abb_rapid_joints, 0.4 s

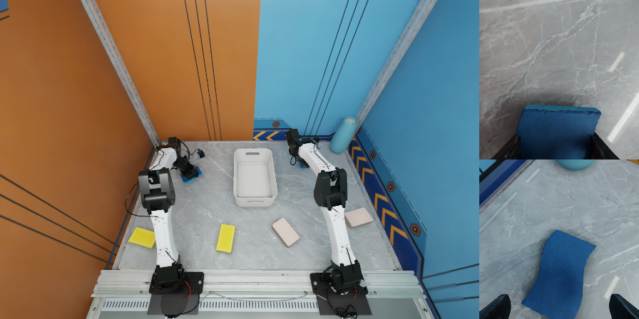R joints 11 147 133 -56 38 59, 573 -290 66, 40 -54 -74, -81 -59 -1, 86. L joints 8 135 112 -56 23 62, 501 310 32, 22 -35 -91, -83 -56 1, 54. Camera -113 56 881, 64 1 -77, 1 -100 -1
T_ROB_R: MoveAbsJ [11.4,146.9,133.5,-56.3,37.5,59.2], vmax, fine, tool0;
T_ROB_R: g_MoveTo 85.5;
T_ROB_L: MoveAbsJ [7.5,134.8,111.7,-56.2,22.7,61.6], vmax, fine, tool0;
T_ROB_L: g_MoveTo 53.6;

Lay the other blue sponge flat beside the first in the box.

T_ROB_R: g_MoveTo 84.5;
T_ROB_L: MoveAbsJ [-3.6,121.5,108.1,-54.5,15.9,32.2], vmax, fine, tool0;
T_ROB_L: g_MoveTo 36.1;
